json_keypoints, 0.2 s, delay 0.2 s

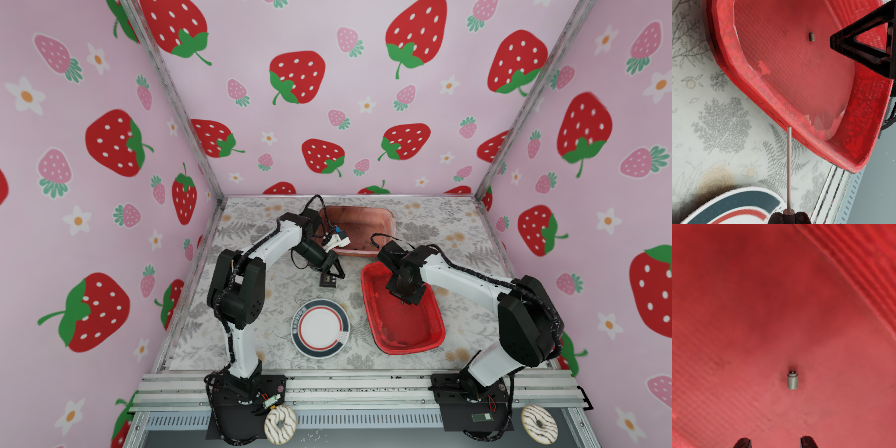R 239 -145 71, 11 -6 -99, -56 -83 -1, 22. L 283 47 133, -30 -71 -64, -51 -45 73, 4. Camera -124 63 878, 63 0 -77, -1 -100 0
{"right": {"points": [226.0, -137.2, 190.0, 250.4, -127.5, 71.1, 227.1, -161.9, 70.8]}, "left": {"points": [318.7, 131.7, 210.2, 276.9, 41.4, 142.0, 289.4, 52.4, 124.2]}}

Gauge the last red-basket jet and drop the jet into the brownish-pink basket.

{"right": {"points": [218.8, -140.1, 190.9, 242.5, -131.4, 71.7, 219.7, -167.1, 72.1]}, "left": {"points": [318.6, 131.8, 210.1, 278.0, 42.4, 140.4, 288.3, 51.4, 125.8]}}
